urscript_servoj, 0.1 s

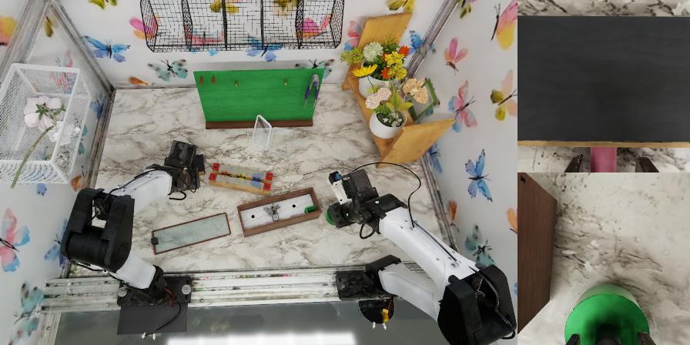R joints 17 62 31 -39 1 1, 206 -229 47, 32 11 -94, 34 -94 0, 38. L joints -16 95 47 -20 -9 -22, 337 243 20, 41 6 -91, 14 -99 0, 34. Camera -91 16 901, 45 -1 -89, -3 -100 0
servoj([0.2978, 1.0811, 0.5448, -0.6836, 0.0105, 0.0092]) # right
rq_move(151) # right
servoj([-0.2818, 1.6606, 0.8187, -0.3416, -0.1620, -0.3909]) # left
rq_move(162) # left

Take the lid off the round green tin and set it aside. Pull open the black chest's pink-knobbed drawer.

servoj([0.2944, 1.0813, 0.5450, -0.6832, 0.0057, 0.0024]) # right
rq_move(161) # right
servoj([-0.2818, 1.6610, 0.8185, -0.3415, -0.1633, -0.3911]) # left
rq_move(165) # left
